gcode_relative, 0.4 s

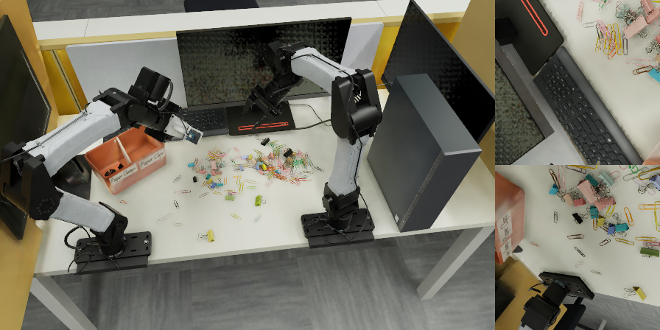R 258 -90 197, -14 66 -74, -52 -68 -51, 45. L 233 103 223, 49 -42 -77, -56 53 -64, 13. Camera -559 16 977, 64 -8 -76, -12 -99 0

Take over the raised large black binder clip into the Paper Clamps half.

T1 G91 G1 X11.2 Y-58.5 Z-55.6 A-20.8 B-14.0 C29.3 S57.5
T2 G91 G1 X12.9 Y92.5 Z-23.8 A5.1 B13.7 C30.8 S0.3
